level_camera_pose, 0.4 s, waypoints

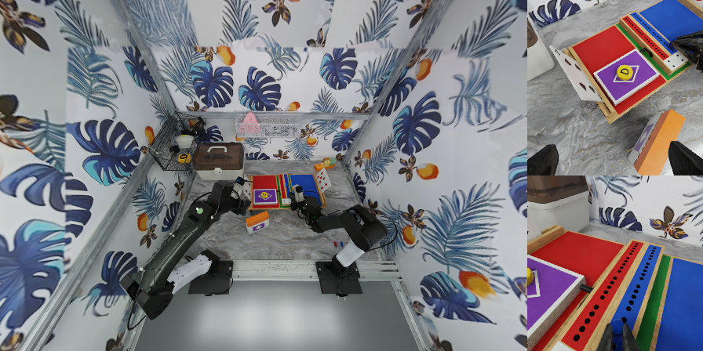R 167 782 490, -45 27 85, 88 0 47, 9. L -97 629 370, 37 68 63, 86 0 -51, 89. Camera 899, 1 78 63, 100 -1 0
R542696373455527585588500547009 L476657342537568563586500449089

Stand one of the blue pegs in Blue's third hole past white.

R541698373456537582588500547000 L476657342537568563586500449090
